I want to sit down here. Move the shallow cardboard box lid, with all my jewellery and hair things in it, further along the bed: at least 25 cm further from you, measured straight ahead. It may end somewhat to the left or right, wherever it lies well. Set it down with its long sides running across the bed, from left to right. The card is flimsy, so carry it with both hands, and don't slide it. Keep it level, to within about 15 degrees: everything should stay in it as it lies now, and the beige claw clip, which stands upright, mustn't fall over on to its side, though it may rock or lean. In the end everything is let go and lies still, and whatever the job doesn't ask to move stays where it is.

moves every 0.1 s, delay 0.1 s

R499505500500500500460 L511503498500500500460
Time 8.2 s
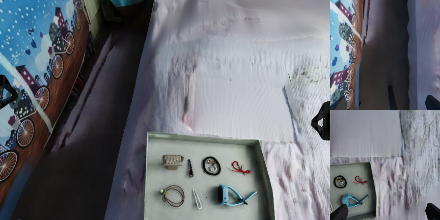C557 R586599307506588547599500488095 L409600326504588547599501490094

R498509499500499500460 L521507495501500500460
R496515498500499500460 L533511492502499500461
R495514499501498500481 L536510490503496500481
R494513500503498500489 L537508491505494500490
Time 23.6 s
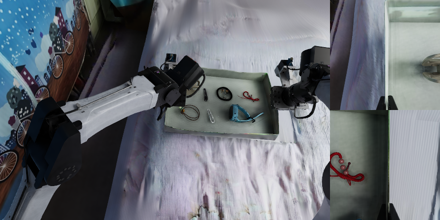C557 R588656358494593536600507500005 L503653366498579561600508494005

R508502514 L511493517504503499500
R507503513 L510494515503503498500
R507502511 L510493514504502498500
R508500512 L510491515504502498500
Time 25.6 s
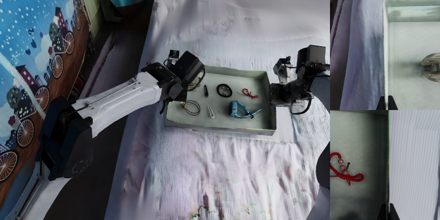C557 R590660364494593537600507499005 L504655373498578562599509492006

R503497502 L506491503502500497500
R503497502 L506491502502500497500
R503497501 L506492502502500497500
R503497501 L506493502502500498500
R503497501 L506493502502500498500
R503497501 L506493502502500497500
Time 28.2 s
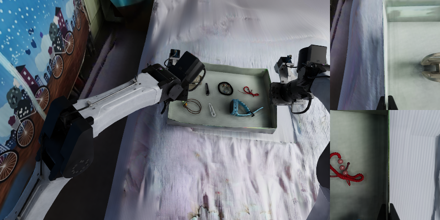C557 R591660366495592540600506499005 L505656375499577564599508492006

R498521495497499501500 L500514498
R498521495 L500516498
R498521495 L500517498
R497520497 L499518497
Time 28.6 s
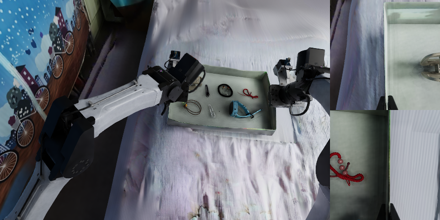C557 R591663365495592538600507498006 L506657375500576565599508491006

R497519497 L498519497
R497518498 L498519497
R497518498 L497521496
R497518498 L497522496
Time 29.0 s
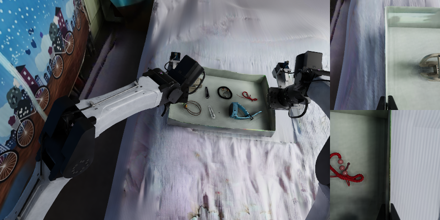C557 R591666365495592538600506498006 L506658375500575566599507491005

R500500500500500500500 L500500500500500500500
R500500500 L500500500500500500500
hold
hold
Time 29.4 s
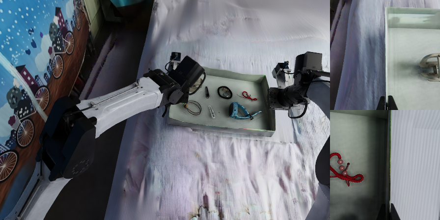C557 R592666365495592539600506499006 L506658375500575567599508491005

R499502499
R499502499
R499502498499500501531 L499501499499500500531
R499502498499500501531 L499501499499500500531
R499503498499501501519 L499502499499500500518
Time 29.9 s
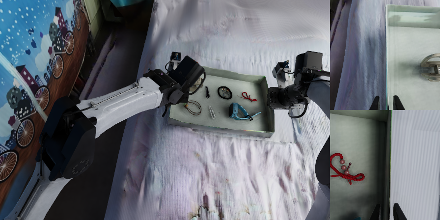C557 R592665365496592539600505500036 L507658376500574567599508491035

R498503498 L499502499
R498503498 L499503499
R498503498 L498503499
R498503498 L498504498
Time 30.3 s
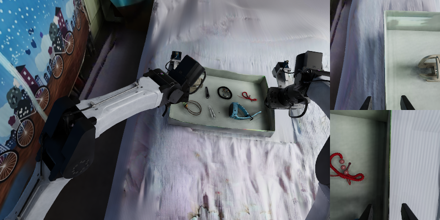C557 R592665365496592539600505500036 L507657376501574567599508491035

R498503498 L498505498
R499495496 L498496495
R499486494 L498488491
R499471488 L497473483
R500455483 L496460475
R499441473 L493444463
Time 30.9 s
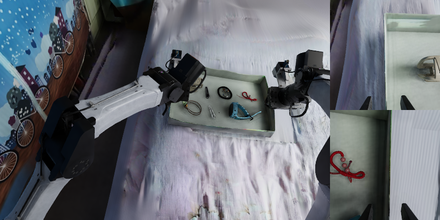C557 R592663364495593537600505500036 L506655375500575566599509490035

R498430466 L495431453
R498436460 L492434449
R497448457 L489445451500497499500
R496471467 L485470466499496501500
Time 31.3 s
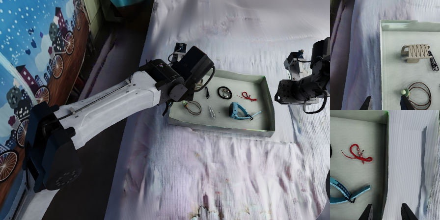C557 R593643356497591541600504498036 L509635362505573568599505488035

R494491475497499503500 L483491480498495503500
R494502484496499503500 L484506489497495505500
R494504487497499503500 L486509491497496505500
R495500490498499503500 L487507493497496504500
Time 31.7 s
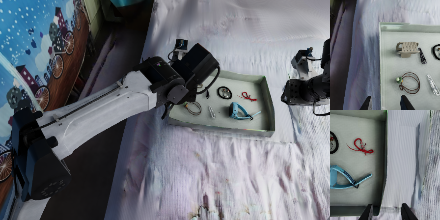C557 R592641352497592540600504498036 L509631358504573568599505488035

R496499491 L488506494497496503500
R496499491 L489506494498496503500
R496498492 L490506494498497503500
R497498492 L490505494498497503500
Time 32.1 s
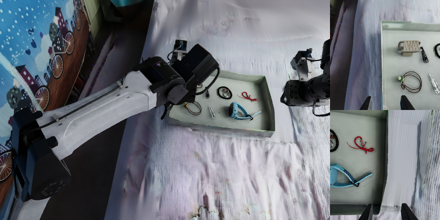C557 R592641352497592539600504498036 L508631358503574568599506489035

R497498492 L490505494498497503500
R497498493 L491505494498497503500
R496498493 L490505494498497503500
R497498493 L490505494498497502500
R497498493 L490505495498497502500
R497498493 L491505495498497502500
R496498493 L491504494498497502500
R496498493 L491504494498497502500
R497498493 L491504494498497502500
R497498494 L491504494498497502500
R498498494 L491504494498497502500
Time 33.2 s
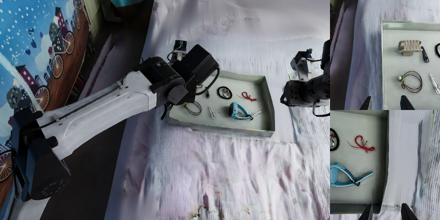C557 R592641351496592539600505499036 L508631358503574567599506489035

R498498494 L492504495498498502500
R498498494 L493502496
R497498494 L496498498
R497498494 L497496499
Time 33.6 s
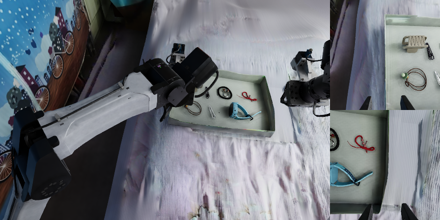C557 R592641351496592539600505499036 L507634357500575566599508491035

R497498494 L498495499
R497498494 L498495499
R497498494 L498495498
R498497495 L498495499
R499496496 L498495499
R500496498 L498494499
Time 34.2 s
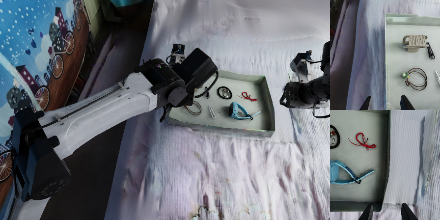C557 R591641350495592538600506499036 L506634357500575566599508491035

R500497499 L498494499
R500498499 L498494499
R500498499 L498494499
R500498499 L498494499
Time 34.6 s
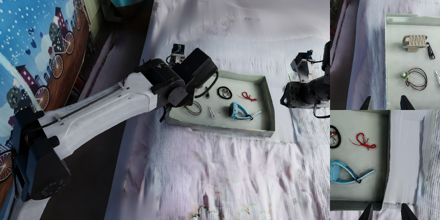C557 R591641350495592538600506499036 L506634357500575566599508491035

R500498499 L499494499
L498494499
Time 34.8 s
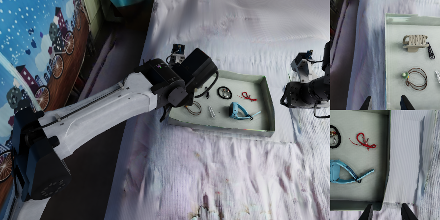C557 R591641350495592538600506499036 L506634357500575566599508491035

done
